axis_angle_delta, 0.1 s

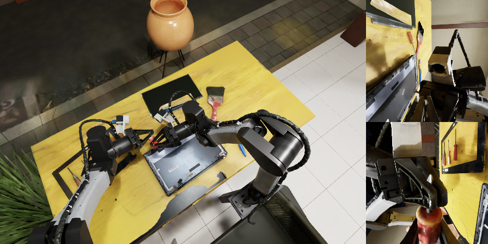R 342 -46 143, 14 98 -14, -3 -13 -99, 26. L 392 -56 141, 3 -97 -26, -3 -26 97, 5. Camera 117 -23 792, 34 -22 -91, -54 -84 0

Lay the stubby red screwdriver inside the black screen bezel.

right position: 0.0 -0.1 0.0; rotation: 0.04 0.02 -1.00 0.3; gripper: 1.7
left position: -0.2 0.1 0.2; rotation: -0.21 -0.40 -0.89 0.7; gripper: 0.0
